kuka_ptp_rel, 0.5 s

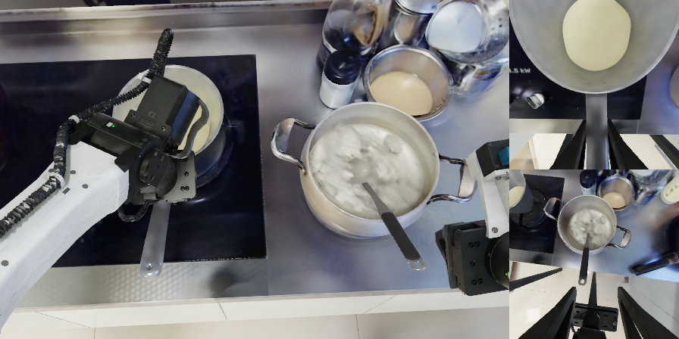R joints -2 48 61 -73 -5 -8, 189 -256 264, 49 6 -87, 11 -99 0, 56. L joints -28 98 70 -50 -7 -28, 321 113 132, 24 0 -97, 1 -100 0, 26. Camera 54 -5 820, 38 -2 -92, -5 -100 0

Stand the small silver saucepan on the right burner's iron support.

R: GRIP(56.8)
L: PTP_REL {A1 -0.07, A2 0.05, A3 0.08, A4 -0.04, A5 -0.01, A6 -0.12}
L: GRIP(0.6)
